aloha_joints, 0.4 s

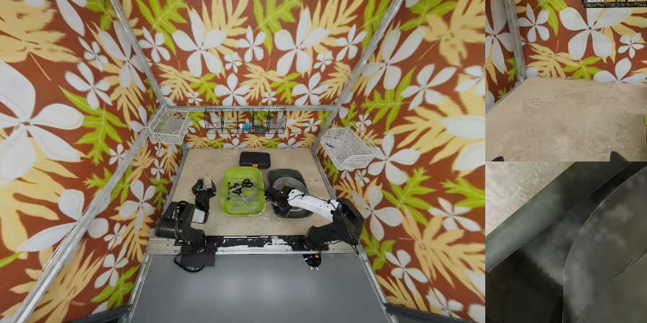R joints 47 84 51 -64 19 -10, 178 -194 67, 15 -31 -94, 82 -48 29, 8. L joints -7 85 7 68 -18 -3, 339 313 111, 97 19 -18, 19 -98 -1, 93. Camera -119 64 893, 63 0 -78, -1 -100 0
[-0.126, 1.482, 0.114, 1.192, -0.311, -0.052, 1.00, 0.825, 1.459, 0.894, -1.123, 0.331, -0.168, 0.08]

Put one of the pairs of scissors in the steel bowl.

[-0.126, 1.482, 0.114, 1.192, -0.311, -0.052, 1.00, 0.815, 1.487, 0.898, -1.102, 0.328, -0.190, 0.37]
